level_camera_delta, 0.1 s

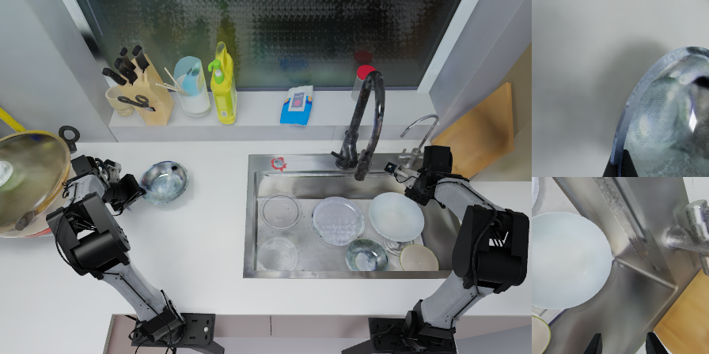R 455 890 510, 22 86 47, 52 -51 69, 34. L -402 890 496, 31 83 46, 76 -51 40, 4. Camera 1167, -1 85 52, 100 2 0

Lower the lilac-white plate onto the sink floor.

R500500500500500500501 L535490497499507499496
